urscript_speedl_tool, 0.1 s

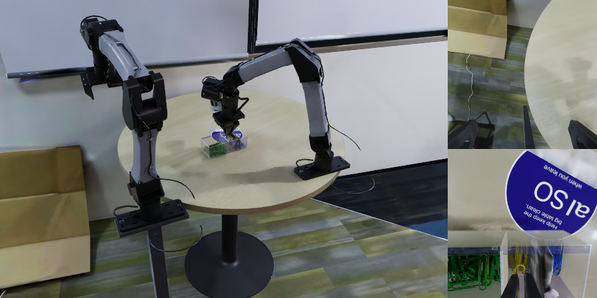R 16 748 1289, -6 97 24, 86 -8 51, 8. L -357 514 1131, -17 88 44, 92 -2 39, 92. Camera 815, 0 54 84, 100 0 0

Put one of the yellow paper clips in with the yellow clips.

speedl(in_tool([0.000, 0.000, 0.000, 0.00, 0.00, 0.00]), a=5) # right
rq_move(191) # right
speedl(in_tool([0.000, 0.000, 0.000, 0.00, 0.00, 0.00]), a=5) # left
rq_move(0) # left
